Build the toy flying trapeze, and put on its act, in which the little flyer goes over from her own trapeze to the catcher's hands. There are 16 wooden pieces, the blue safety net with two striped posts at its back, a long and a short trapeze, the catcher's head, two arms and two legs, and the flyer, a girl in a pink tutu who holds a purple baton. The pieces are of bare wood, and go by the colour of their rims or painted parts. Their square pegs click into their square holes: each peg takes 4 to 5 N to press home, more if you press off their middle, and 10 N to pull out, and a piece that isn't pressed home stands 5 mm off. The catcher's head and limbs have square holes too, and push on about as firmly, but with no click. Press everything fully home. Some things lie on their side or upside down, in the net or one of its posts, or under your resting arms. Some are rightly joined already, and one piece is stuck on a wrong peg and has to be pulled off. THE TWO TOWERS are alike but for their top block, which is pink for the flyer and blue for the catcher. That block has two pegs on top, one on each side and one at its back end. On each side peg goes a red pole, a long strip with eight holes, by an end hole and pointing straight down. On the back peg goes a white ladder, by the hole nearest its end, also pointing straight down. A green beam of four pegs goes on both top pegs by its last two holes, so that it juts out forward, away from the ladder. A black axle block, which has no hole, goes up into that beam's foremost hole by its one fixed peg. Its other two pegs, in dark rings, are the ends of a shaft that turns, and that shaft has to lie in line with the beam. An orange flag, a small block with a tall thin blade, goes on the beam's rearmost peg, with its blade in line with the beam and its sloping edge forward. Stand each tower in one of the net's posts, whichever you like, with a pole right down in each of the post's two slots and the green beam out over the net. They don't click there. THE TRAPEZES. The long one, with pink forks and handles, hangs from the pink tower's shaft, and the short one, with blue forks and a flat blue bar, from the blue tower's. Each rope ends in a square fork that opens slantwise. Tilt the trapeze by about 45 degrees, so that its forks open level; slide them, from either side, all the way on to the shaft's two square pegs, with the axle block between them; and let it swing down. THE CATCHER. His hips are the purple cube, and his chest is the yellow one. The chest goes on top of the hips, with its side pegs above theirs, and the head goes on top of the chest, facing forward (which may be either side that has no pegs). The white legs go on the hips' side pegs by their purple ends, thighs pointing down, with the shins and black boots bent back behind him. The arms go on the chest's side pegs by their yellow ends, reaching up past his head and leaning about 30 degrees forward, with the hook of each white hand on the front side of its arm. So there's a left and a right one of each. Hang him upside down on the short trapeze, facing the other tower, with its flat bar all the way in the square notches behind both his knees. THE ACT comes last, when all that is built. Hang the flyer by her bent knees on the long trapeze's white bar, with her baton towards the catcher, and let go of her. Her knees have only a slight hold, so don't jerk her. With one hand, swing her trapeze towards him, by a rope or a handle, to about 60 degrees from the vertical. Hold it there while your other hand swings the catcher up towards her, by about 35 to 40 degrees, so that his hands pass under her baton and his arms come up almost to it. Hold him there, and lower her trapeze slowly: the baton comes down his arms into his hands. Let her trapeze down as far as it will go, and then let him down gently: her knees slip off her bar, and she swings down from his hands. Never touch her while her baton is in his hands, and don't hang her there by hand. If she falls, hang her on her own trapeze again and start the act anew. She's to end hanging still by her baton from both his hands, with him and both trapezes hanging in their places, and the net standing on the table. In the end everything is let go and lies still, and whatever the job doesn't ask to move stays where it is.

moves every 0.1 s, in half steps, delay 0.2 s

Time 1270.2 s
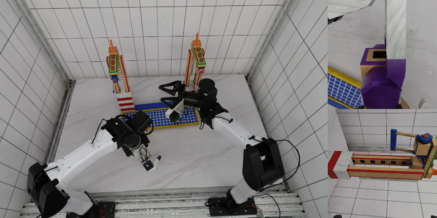C557 R497659371405507529493400501081 L476696326516597519417523449026

R500482500511500503500
R500486500508500502500
R500488500508500502500
R500488500507500503500
R500490500505500501500
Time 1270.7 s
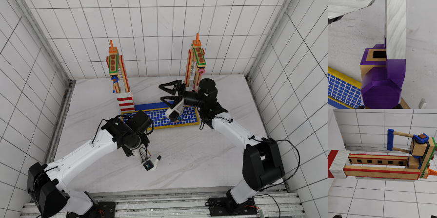C557 R497658371405505529494400499081 L476696326516597519417523449026

R500490500
R499492498
R500492500
R500492500
R499492498
R499492498
R500492500
R500492500
R500492500
R499492498
R495486503
R491480508
R491480508 L500494507506500499490
R493488507 L499490514511500498490
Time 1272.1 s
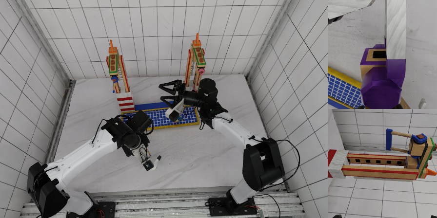C557 R496655371405503529495400496081 L476696326516597519417523449026

R493504504 L499476533526498496490
R492510502 L496460551539496495490
R492508502 L494448567552492494490
R493508504 L489440575559490492490
R492508502 L482442579561486493490
